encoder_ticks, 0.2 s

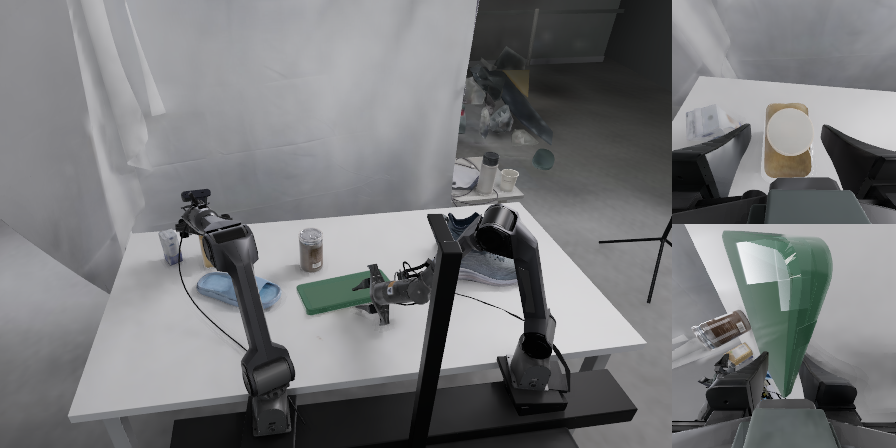R joints 70 113 -42 15 -28 108, 291 43 35, 58 56 -59, -67 -8 -73, 39. L joints 21 124 -99 -33 28 40, 571 454 120, 73 3 -68, 4 -100 0, 90. Camera -656 272 932, 82 -14 -56, -17 -99 0
2843,3337,1566,2214,1728,3272,39,2285,3459,918,1674,2364,2507,90

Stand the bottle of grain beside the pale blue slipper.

2850,3328,1579,2228,1728,3262,54,2289,3452,943,1679,2377,2511,91
